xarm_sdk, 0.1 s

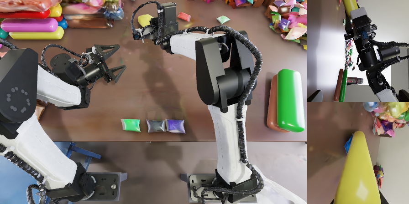R 642 1 108, 86 29 -42, 40 14 91, 34. L 425 128 142, 62 -79 -1, 9 5 99, 93. Camera 55 -1 549, 42 1 -91, 1 -100 0
right.set_servo_cartesian([642.1, 1.4, 107.8, 114.9, 0.1, 108.7])
right.set_gripper_position(303)
left.set_servo_cartesian([424.6, 127.9, 142.4, 90.7, 5.7, 38.2])
left.set_gripper_position(843)

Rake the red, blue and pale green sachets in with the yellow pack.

right.set_servo_cartesian([587.9, -12.9, 99.5, 123.5, 0.3, 109.2])
right.set_gripper_position(0)
left.set_servo_cartesian([424.9, 127.8, 142.3, 90.7, 5.8, 38.2])
left.set_gripper_position(850)
